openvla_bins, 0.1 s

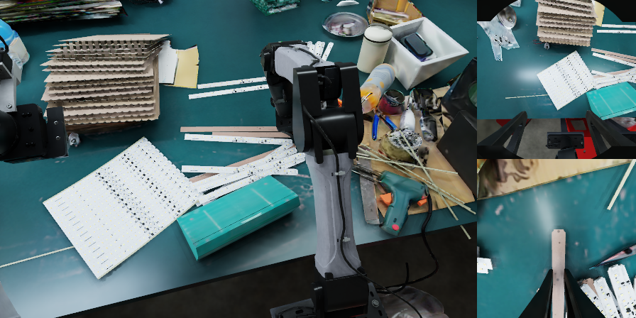R 148 -68 917, 31 57 76, -3 81 -59, 17. L -304 -18 519, -11 13 99, 98 -17 13, 92. Camera 717, -1 -59 -81

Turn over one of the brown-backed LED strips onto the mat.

128 117 123 133 128 128 32 128 128 128 128 128 128 244
